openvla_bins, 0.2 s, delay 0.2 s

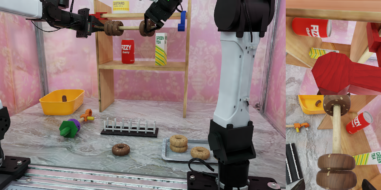R 30 -240 818, -45 45 78, 43 -66 62, 74. L -158 -260 936, 74 1 67, 10 -99 -10, 13. Camera 358, 0 -97 -25

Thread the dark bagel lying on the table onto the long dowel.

117 155 115 107 122 108 199 128 128 128 128 128 128 0
